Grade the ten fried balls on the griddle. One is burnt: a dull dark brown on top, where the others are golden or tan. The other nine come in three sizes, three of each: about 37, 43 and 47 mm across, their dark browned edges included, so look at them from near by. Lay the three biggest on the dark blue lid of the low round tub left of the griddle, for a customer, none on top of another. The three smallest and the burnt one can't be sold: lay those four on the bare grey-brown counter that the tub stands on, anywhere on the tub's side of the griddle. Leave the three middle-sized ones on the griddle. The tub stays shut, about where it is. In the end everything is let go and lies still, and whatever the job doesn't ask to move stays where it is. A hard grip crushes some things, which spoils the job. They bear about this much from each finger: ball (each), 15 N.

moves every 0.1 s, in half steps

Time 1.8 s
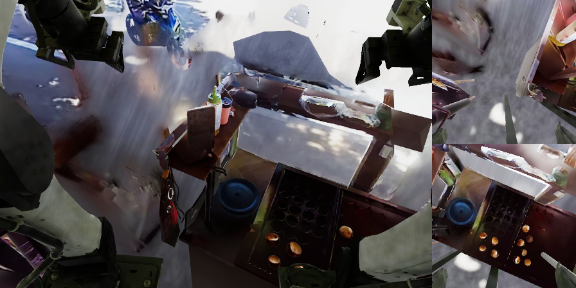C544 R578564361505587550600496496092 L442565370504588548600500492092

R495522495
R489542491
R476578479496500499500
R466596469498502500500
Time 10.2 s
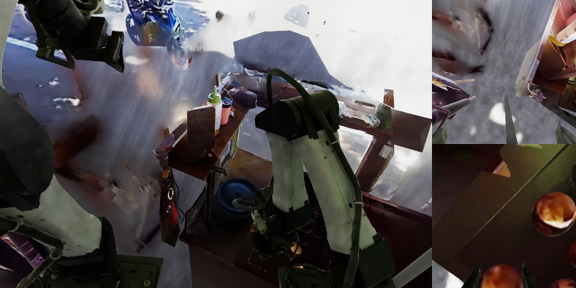C544 R540693340495598517594499534033 L442565370504588548600500492092

hold
hold
hold
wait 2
R481490522512502503500
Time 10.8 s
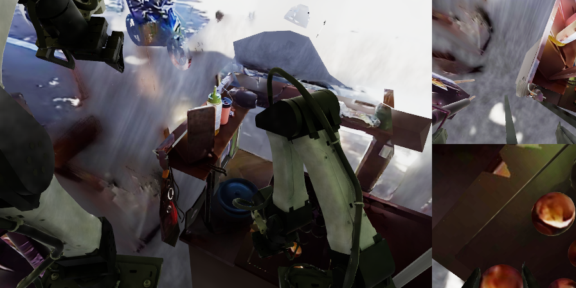C544 R539693340495598517594499534033 L442565370504588548600500492092

R460482541523504507500
R439480567543510511500
R431484580557516515500
R436508575551520511500
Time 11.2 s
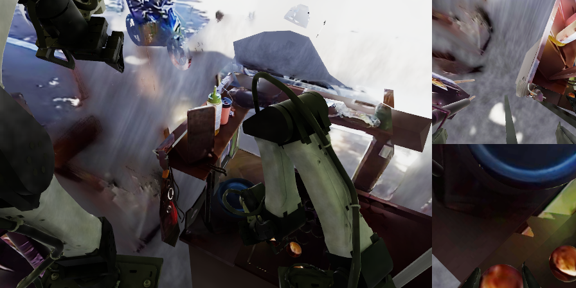C544 R526688352484589542594501533033 L442565370504588548600500492092

R450538558536522503500
R462558548520520499500
R468562542512516498500
R485556526506512497500
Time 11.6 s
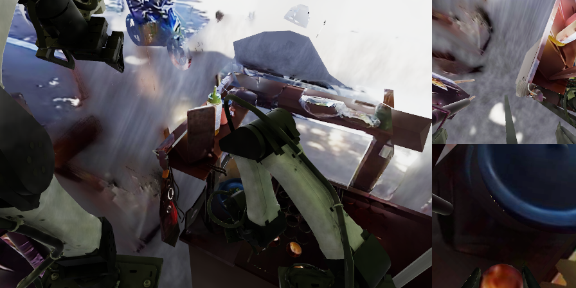C544 R517695360484583553596500528033 L442565370504588548600500492092

R495550511502508496500
R504536501501506494500
R506526497501506494500
R508518497501504496500
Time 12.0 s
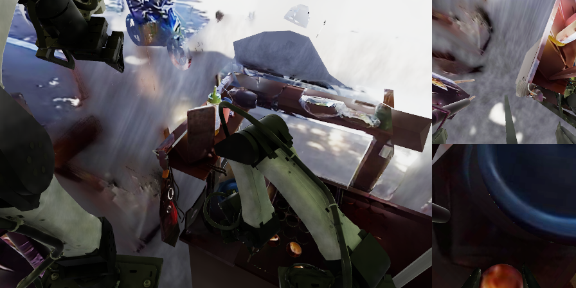C544 R516698362485583554596500527033 L442565370504588548600500492092

R511518495499504496500
R511518495499504496500
R511518495499504496500
R510514497
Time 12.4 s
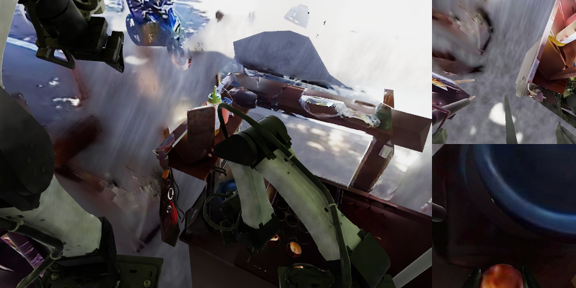C544 R516699361486583554597499526033 L442565370504588548600500492092

R506508499
R504504501
hold
hold
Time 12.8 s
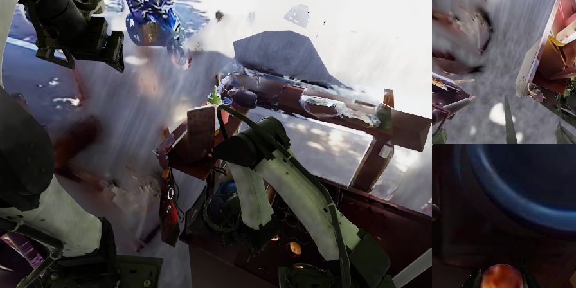C544 R517700361488583554597498525033 L442565370504588548600500492092

hold
hold
R500500500500500500517
R500500500500500500517
R500500500500500500509
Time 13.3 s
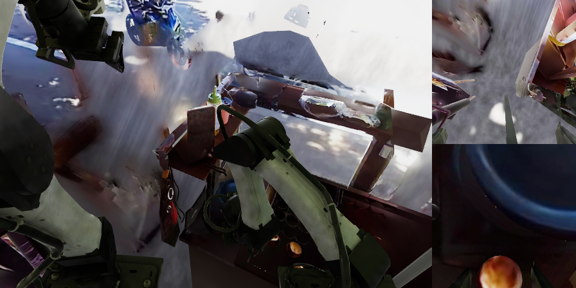C544 R517700361488583554597498525049 L442565370504588548600500492092

hold
hold
hold
R498488504
R495474507
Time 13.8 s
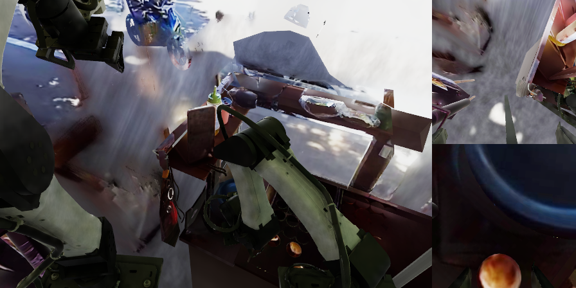C544 R518701361488584553597498525050 L442565370504588548600500492092

R510450501
R520422499505500505500
R545418494507498505500
R570428491505498505500
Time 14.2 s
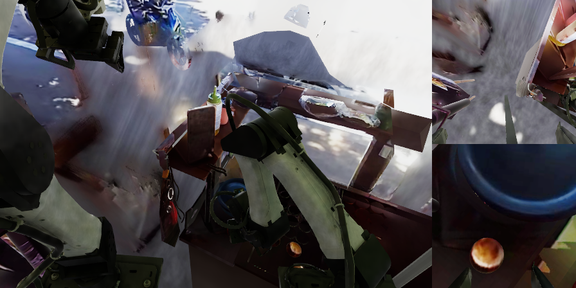C544 R524692358490584554597497523050 L442565370504588548600500492092

R605450485499508504500
R623462483494514503500
R633474485491524505500
R633478487491528507500
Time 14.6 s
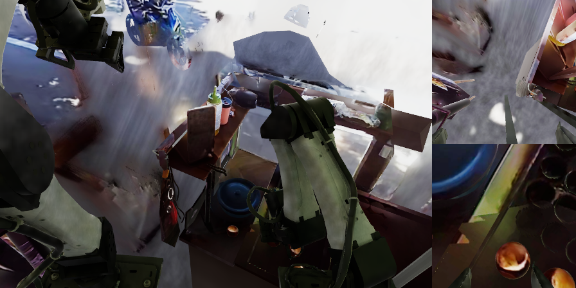C544 R549688355501586551600496505050 L442565370504588548600500492092

R631480488491532509500
R631482488491536511500
R630480492493538511500
R632478495495538509500
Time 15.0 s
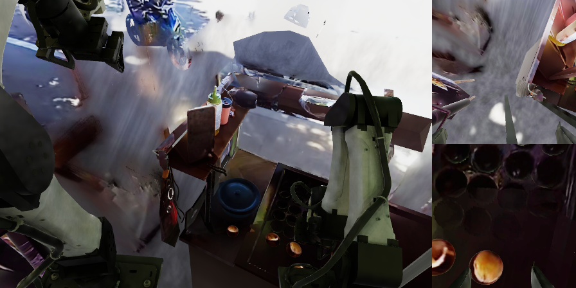C544 R575688350513591539597498474050 L442565370504588548600500492092

R635478503497536508500
R641476514499536506500
R640480522504530502500
R640482522506528501500
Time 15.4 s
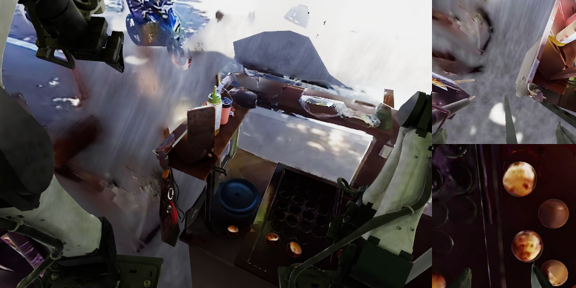C544 R598689346518595526586498448050 L442565370504588548600500492092

R617496519506518499500
R598504519506514499500
R562516518506504499500
R529530508
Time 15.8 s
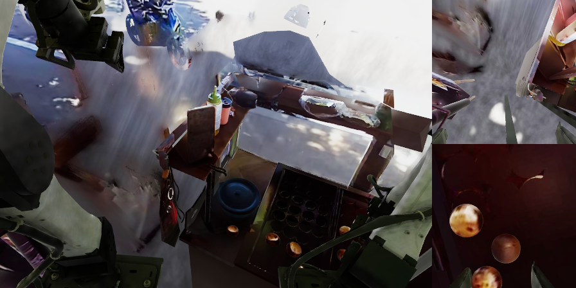C544 R615691348523594524579496439050 L442565370504588548600500492092

R502524500501494506500
R499510506503494504500
R502498512508496501500
R499498510508496503500
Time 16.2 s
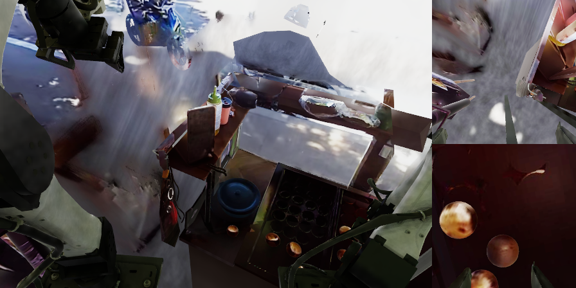C544 R615693347523595523580496440050 L442565370504588548600500492092

R497498508506496503500
R495498507505496505500
R497498506504496502500
R498498504
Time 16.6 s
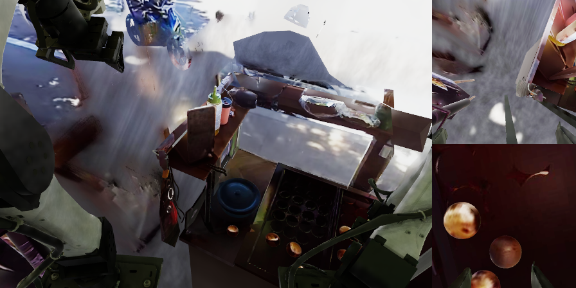C544 R615693348521594525580498441050 L442565370504588548600500492092

R499498504
hold
hold
hold
R506516501
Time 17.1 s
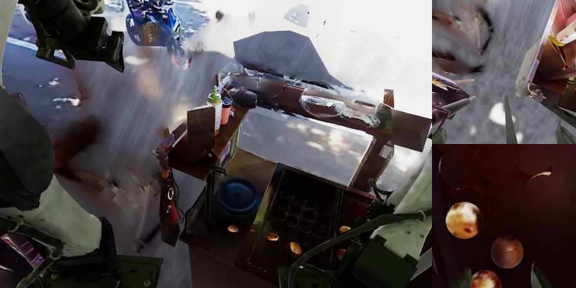C544 R615693348521594526581498441050 L442565370504588548600500492092

R510532499
R508550497
R503558494
R500548498
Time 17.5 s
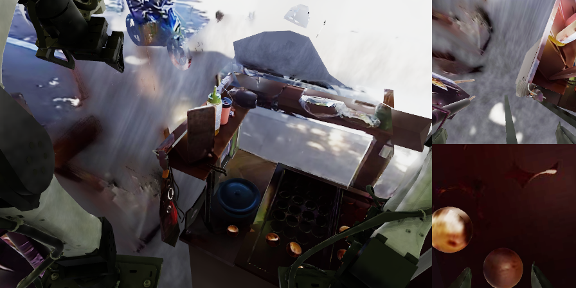C544 R616700348521594526581498441050 L442565370504588548600500492092

R500536498
R502522500
R502514500
R500510498502500500482
